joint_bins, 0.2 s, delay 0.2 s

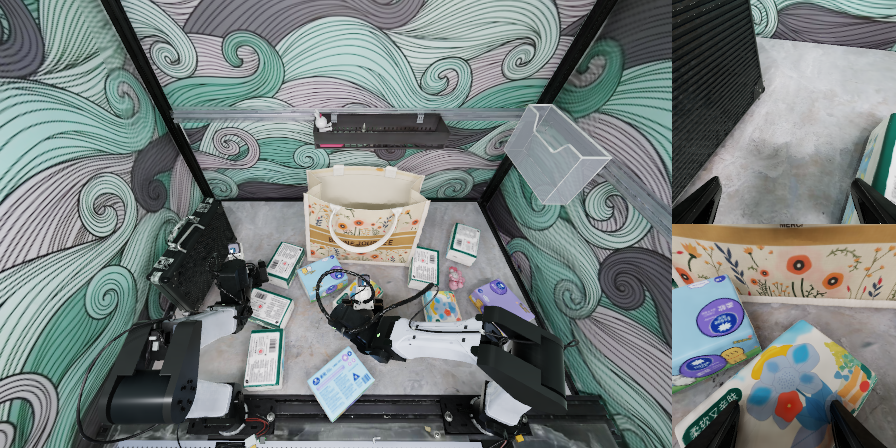R joints 64 104 51 -4 46 49, 279 -12 63, 82 3 -57, 2 -100 -2, 67. L joints 1 85 25 31 -14 -5, 379 344 82, 85 23 -47, 25 -97 -3, 94. Camera -58 59 802, 65 0 -76, 0 -100 0

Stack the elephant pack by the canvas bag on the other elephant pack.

125 125 149 95 116 142 254 128 128 128 128 128 128 255
